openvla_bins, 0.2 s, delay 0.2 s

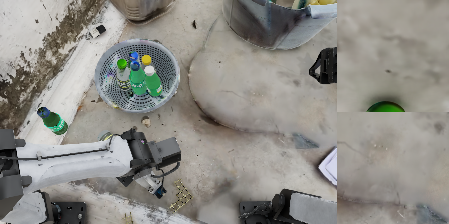R 342 -86 524, -2 -2 100, 100 1 2, 61. L -114 149 708, -24 19 95, -68 66 -31, 47. Camera 742, 1 -41 -91

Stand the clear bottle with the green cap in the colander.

128 128 128 128 128 128 164 127 129 130 128 128 128 130
